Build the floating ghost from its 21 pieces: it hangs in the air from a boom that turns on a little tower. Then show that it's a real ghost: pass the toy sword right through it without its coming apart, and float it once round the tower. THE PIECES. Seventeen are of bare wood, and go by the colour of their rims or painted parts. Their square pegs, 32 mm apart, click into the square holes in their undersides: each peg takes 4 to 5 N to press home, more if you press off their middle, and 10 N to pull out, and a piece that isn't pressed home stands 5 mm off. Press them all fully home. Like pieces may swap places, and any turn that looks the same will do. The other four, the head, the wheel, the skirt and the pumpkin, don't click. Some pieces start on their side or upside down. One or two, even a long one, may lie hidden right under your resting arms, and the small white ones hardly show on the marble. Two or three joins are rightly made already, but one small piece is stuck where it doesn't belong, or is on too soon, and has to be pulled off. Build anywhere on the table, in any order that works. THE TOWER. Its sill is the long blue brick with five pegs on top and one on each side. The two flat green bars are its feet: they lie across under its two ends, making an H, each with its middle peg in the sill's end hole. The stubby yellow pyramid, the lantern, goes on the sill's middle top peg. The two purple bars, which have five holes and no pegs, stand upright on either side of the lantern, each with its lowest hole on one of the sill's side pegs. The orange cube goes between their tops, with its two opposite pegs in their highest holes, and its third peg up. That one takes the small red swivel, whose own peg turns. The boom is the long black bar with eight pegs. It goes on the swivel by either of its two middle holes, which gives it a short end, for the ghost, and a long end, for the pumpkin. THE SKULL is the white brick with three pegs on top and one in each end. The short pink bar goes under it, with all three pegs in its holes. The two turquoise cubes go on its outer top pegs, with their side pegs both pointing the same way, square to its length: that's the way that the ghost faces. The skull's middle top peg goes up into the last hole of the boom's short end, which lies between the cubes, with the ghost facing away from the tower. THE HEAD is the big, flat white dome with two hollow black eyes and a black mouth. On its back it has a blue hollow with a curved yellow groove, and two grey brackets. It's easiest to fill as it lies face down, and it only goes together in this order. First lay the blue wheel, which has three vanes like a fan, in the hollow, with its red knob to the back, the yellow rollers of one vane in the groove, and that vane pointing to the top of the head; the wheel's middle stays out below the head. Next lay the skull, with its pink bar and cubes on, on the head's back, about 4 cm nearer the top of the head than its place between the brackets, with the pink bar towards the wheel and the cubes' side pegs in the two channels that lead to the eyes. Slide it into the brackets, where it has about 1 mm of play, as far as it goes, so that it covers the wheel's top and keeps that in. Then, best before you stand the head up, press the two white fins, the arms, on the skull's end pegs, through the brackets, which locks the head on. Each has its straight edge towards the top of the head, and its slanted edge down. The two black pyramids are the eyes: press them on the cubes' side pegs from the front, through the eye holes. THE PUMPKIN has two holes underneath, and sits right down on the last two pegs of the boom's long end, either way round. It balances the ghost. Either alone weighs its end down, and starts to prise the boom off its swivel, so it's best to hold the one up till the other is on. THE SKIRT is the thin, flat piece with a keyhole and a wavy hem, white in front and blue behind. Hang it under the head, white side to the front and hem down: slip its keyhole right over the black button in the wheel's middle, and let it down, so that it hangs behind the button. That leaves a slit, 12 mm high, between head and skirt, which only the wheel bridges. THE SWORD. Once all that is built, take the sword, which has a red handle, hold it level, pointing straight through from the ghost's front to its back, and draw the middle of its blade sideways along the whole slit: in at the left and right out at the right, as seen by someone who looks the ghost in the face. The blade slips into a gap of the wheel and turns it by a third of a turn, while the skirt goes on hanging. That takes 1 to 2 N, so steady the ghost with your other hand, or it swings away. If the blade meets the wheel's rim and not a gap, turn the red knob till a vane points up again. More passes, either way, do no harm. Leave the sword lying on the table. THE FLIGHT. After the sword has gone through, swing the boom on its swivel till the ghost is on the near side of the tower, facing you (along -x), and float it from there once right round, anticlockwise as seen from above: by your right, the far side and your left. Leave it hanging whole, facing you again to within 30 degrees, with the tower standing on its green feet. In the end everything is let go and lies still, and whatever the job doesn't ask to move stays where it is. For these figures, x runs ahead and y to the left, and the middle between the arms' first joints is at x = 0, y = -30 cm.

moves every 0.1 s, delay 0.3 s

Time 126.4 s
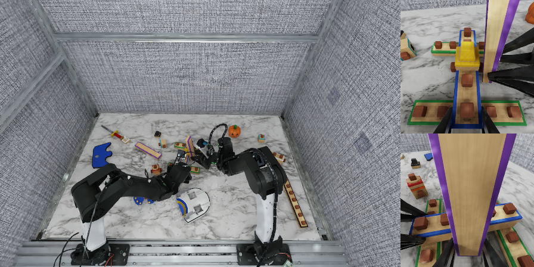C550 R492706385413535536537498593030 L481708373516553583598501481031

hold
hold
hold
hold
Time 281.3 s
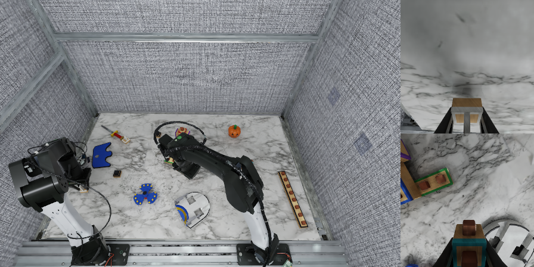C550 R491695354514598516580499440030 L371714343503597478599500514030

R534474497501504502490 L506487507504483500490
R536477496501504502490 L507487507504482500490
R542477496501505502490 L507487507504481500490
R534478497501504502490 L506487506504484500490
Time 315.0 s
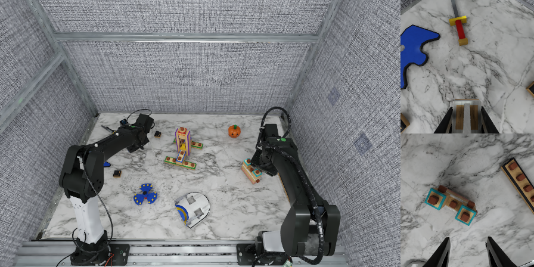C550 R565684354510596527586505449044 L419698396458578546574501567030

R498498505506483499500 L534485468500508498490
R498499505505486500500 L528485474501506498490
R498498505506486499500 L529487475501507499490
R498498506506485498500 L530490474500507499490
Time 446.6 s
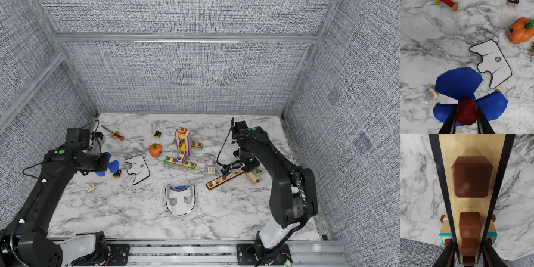C550 R551693359517598510452500588031 L404677355500588547600499500024

hold
hold
hold
hold
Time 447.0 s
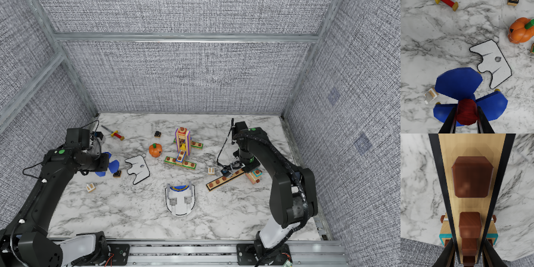C550 R552694359518598510451500587031 L404677355500588547600499500024

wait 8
R499501500
R499502500499500500490
R499504500
R499505500498500500490
R499505500
R499505500
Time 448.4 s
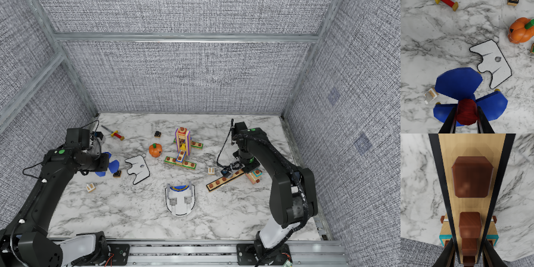C550 R551694359518598509451501587031 L404677355500588547600499500024

R500505500
R500505500
R500505500
R500505500
R500505500
R500504500
R500503500
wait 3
R500501500
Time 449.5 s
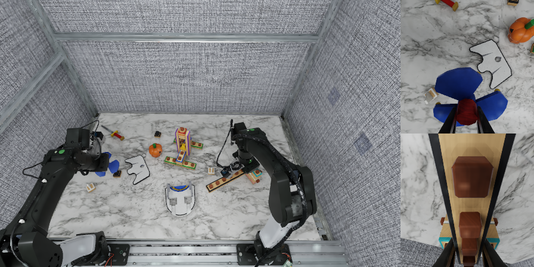C550 R551695359518598508451502587031 L404677355500588547600499500024

R500502500
R499503500
R499504500
R499504500
R499503500
R500503500
R500503500
R499502500
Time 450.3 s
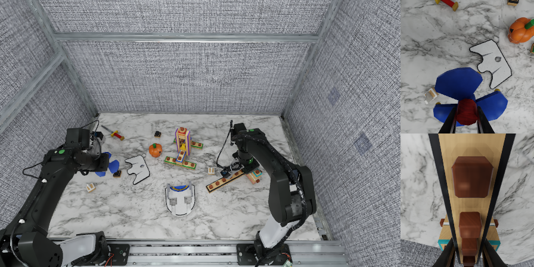C550 R551696359518598508451502587031 L404677355500588547600499500024

hold
hold
hold
R499501500
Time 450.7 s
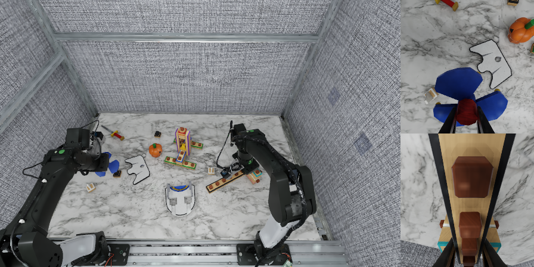C550 R551697359518598508451502587031 L404677355500588547600499500024

R499502500
R500502500
R500503500
R500502500
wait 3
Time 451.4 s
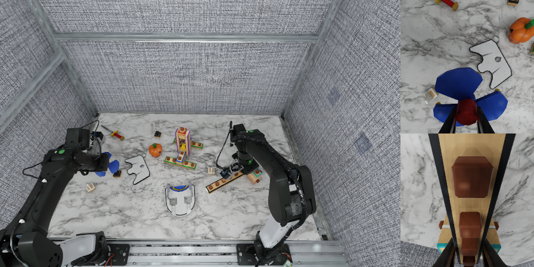C550 R551697359518598508450502587031 L404677355500588547600499500024

R500503500
R500505500
R501507500
R500507500
R500506501500501500490
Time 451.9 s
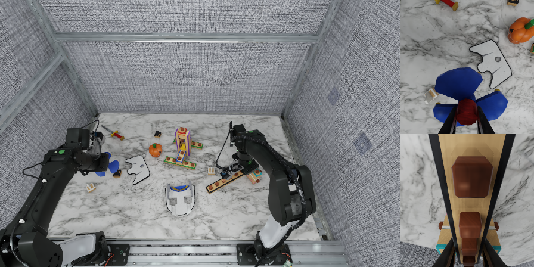C550 R551698359518598508450502587031 L404677355500588547600499500024

R500505501
R500503501
R500501500
hold
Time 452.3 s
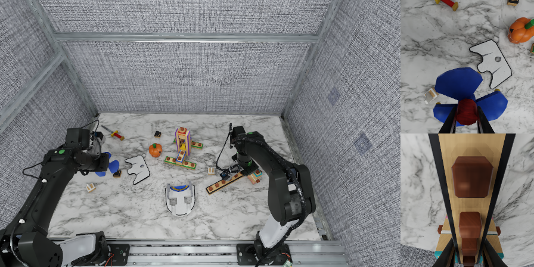C550 R551700359518598508450503587031 L404677355500588547600499500024

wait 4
R501500500
R501501500
R501502500501501500490
R501502501
R501502501
hold
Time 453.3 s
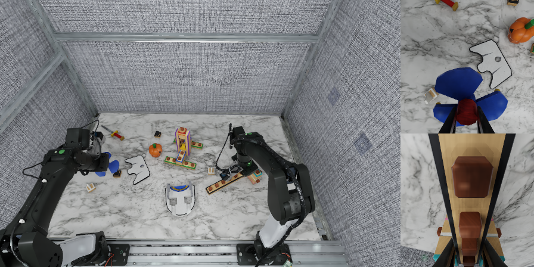C550 R551701359518598507451503587031 L404677355500588547600499500024

R501501500
hold
hold
hold
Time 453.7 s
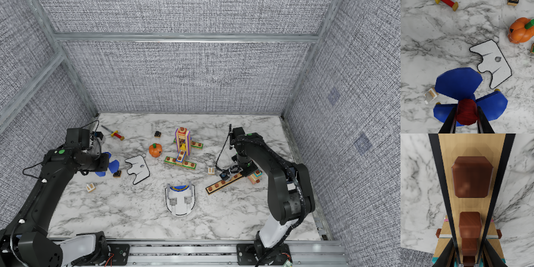C550 R551702359519598508452502587031 L404677355500588547600499500024

hold
R500503500501500500490
R500507500502500500490
R499510497500500501490
R497511493498500502490
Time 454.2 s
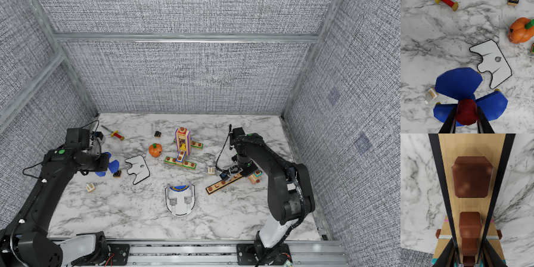C550 R551702359519598508452502587031 L404677355500588547600499500024

R495512490496500503490
R494513487494500504490
R494514485492500505490
R494514485492499505490
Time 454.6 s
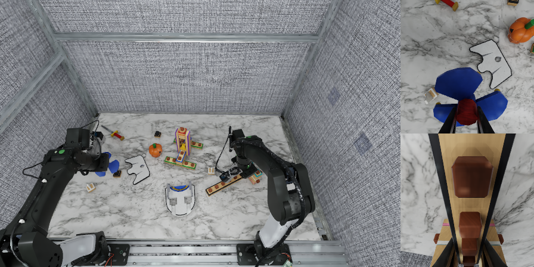C550 R551704359519598509452501588031 L404677355500588547600499500024

R493516483490499505490
R492518480489499506490
R491520478488499506490
R490522476487499507490
R490522476486499507490
R490522476486499507490
R490522476486499507490
R490522476486499507490
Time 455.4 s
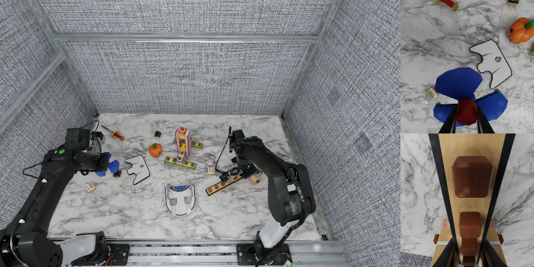C550 R551705359519598510452500588031 L404677355500588547600499500024

R490522476486499507490
R490522476486499507490
R490522476486499507490
R490522476486499507490
R490522476486499507490
R492519479488499506490 L506493504499502501490
R493516482490500505490 L512486508499504501490
R495511487492500504490 L521478513497507501490
R496506491495500503490 L528473516497509502490
R498501495497500501490 L531472515495510502490
R498501495497500501490 L520483506495506502490
R499495496498500501490 L520487503494506503490
R499488498 L525489502492508504490
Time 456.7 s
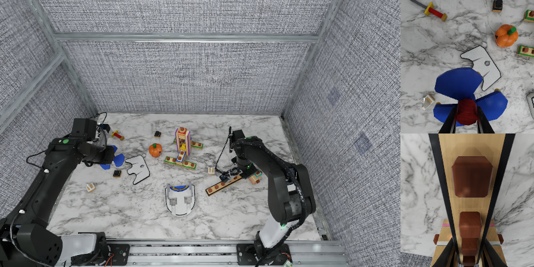C550 R551705359519598510452500588031 L411670360505589546600500490024

R500482499499500500490 L533485508492512505490
R500482500 L525489505494509503490
R500480503 L524493501493510504490
R500480503 L526495499492512505490
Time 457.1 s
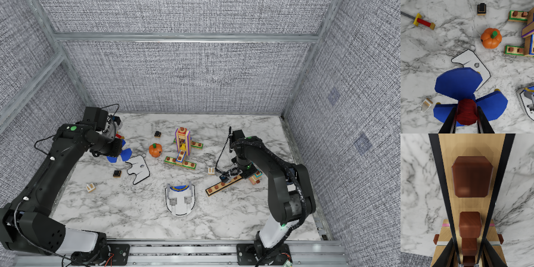C550 R551704358519598509452501588031 L420664364507591542598501480024

R500479503 L531493503493514506490
R499481504 L537498502493517506490
R499484504503500501490 L537502499491518507490
R499486504503500501490 L530504497492516507490
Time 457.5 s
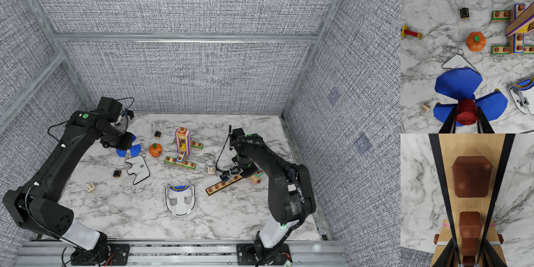C550 R551702357519598507452503588031 L430661367510593537595502469024

R500487504503500501490 L531509495492517508490
R500487504504500501490 L531513492492518508490
R499486504504500501490 L526512494493516508490
R499487504504500501490 L527517492494517508490
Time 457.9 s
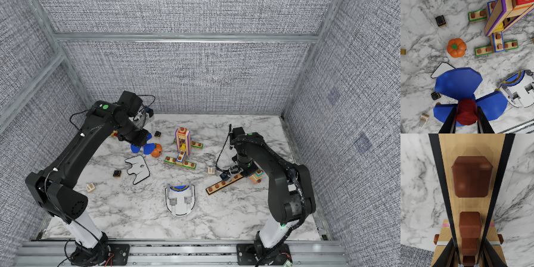C550 R551701357519598506452504588031 L444661370512595529588504452024

R499487504504500501490 L527521491494517508490
R499487505504500501490 L524521491494516508490
R499487505504500501490 L525525490494516507490
R499487504504500501490 L525529489495517507490
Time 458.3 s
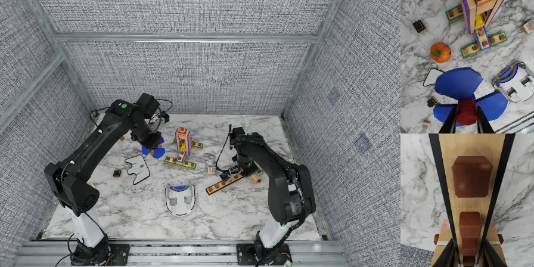C550 R551701357519598506452504588031 L455665368512597522578505437024

R499487504504500501490 L525530488496517507490
R499487504504500501490 L524537487495517508490
R500487504504500501490 L522542487495516508490
R500487504504500501490 L520545487495516508490
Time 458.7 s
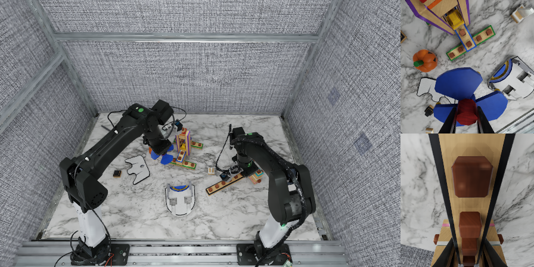C550 R551701357519598506452504588031 L464672366510598516566505425024

R499487504503500501490 L513533491497511506490
R499489504 L512532490497511506490
R499490504 L511534489498510506490
R499490504 L510536487497510506490
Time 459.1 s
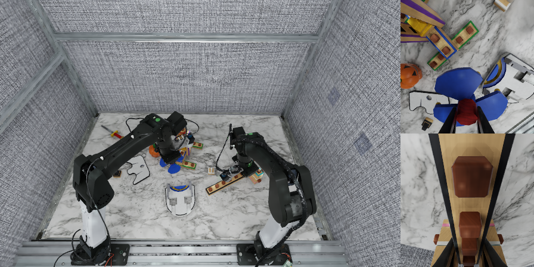C550 R551700357519598507452503588031 L472683361507599510553505415024

R499491504 L507537487497509506490
R499491504 L505532489497508505490
R499491505 L502527490498506505490
R499491505 L501521493498505504490
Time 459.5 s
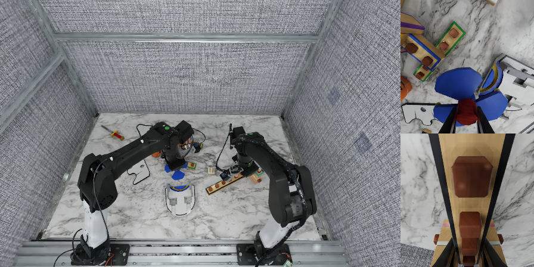C550 R551700357519598507452503588031 L476691358505600508545505411024

R499491505 L499520493498504504490
R499491504 L498519493498503504490
R499491504 L497520492497502505490
R499492504 L497519492497502505490
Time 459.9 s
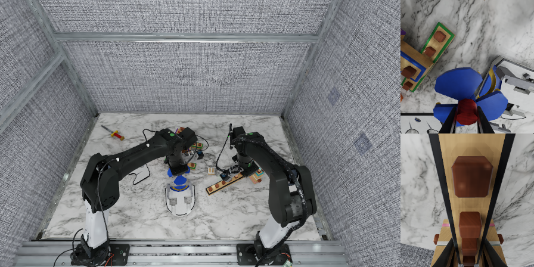C550 R551700357519598507452503588031 L478697357504600508540505408024

R499493503 L497518493497502504490
R499493503 L495518493497502505490
R499493503 L495518493497502505490
R500493503 L495515493497502504490
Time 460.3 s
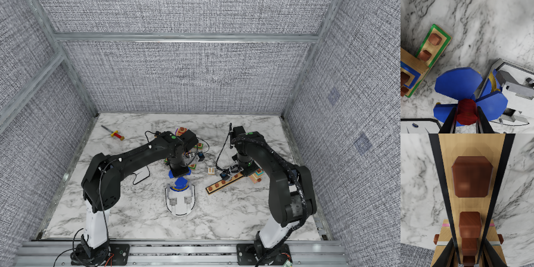C550 R551699358519598508452502588031 L479700356505600508539505408024

R500494502 L494513493497502504490
R500495501 L494511493497502504490
R499495501 L494509493498501505490
R500495501 L494509493497501505490
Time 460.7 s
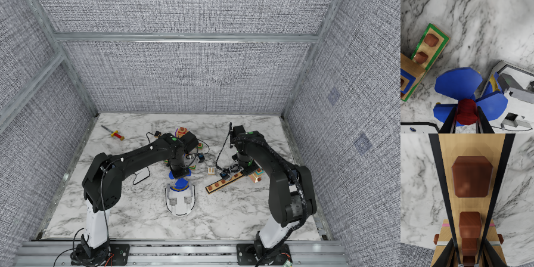C550 R551698358519598508452502588031 L479703356504600508539505408024

R500495501 L493509492497501505490
R500495502 L494509492497501505490
R499495502 L494509492497501505490
R499495501 L494509492497501505490
R499495502 L493509492497501505490
R500495501 L493509493497501505490
R500495502 L494508493497501504490
R500495502 L494508493497501504490
R500495502 L494507493497501504490
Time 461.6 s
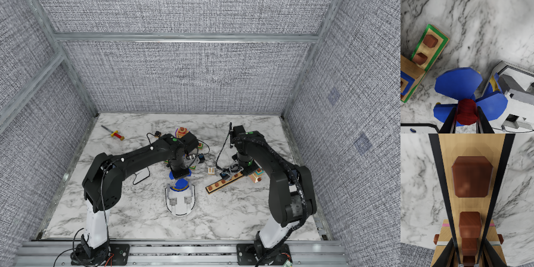C550 R551698358519598508452502588031 L479703356504600508538506408024

R499495502 L494507493497501504490
R499495502 L494507494497501504490
R499496501 L494507493497501504490
R500497501 L494507494497501504490
R500497501 L494507494497501504490
R500497501 L494507494497501504490
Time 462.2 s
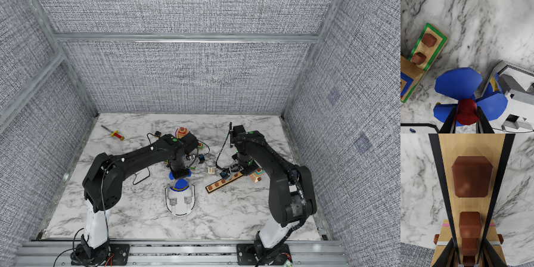C550 R551698358518598508452502588031 L479703356504600508538506408024

R500497501 L494506494497501504490
R500497501 L494506494497501504490
R500497501 L495505494498501503490
R499497501 L495504495498501503490
R499497501 L496504495498501502490
R500498500 L496503495
L496503495
